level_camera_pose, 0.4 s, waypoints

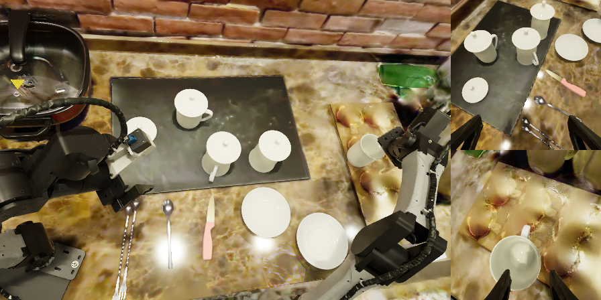R 638 698 377, 44 80 41, 56 11 -82, 43. L -61 604 221, 62 67 40, 54 0 -84, 92. Camera 862, 18 89 41, 98 -20 0
R660675344544580541556511418043 L485651305562567540554500416092

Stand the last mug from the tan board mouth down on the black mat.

R662679343544581539555510417042 L485651305562567540554500416093
